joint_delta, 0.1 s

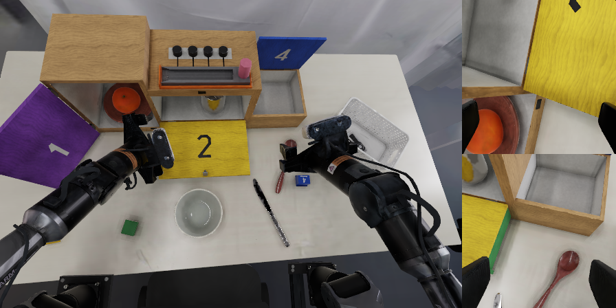R joints 14 70 -47 2 31 -2, 321 -222 211, 63 15 -77, 23 -97 0, 82. L joints -27 91 -48 16 11 42, 370 125 135, 63 -24 -74, -78 -19 -60, 99. Camera 150 -6 707, 29 -10 -95, -5 -99 9

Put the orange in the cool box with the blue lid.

L553494535338430465501
